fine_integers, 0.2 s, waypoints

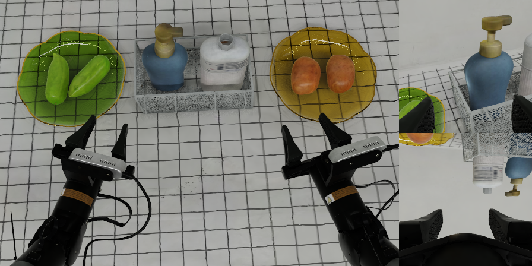R 354 -198 205, 96 27 -12, -27 96 0, 67. L 371 157 203, 94 -33 -13, -33 -94 -1, 55. Camera 84 7 943, 34 -2 -94, -5 -100 0
35378,-19758,20547,-2322,16768,2077,6653,37101,15715,20310,21800,-3860,19177,5464

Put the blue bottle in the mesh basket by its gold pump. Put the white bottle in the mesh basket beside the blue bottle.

35377,-19757,20544,-2323,16786,2095,6750,36490,16270,20229,21646,-3976,19008,5548
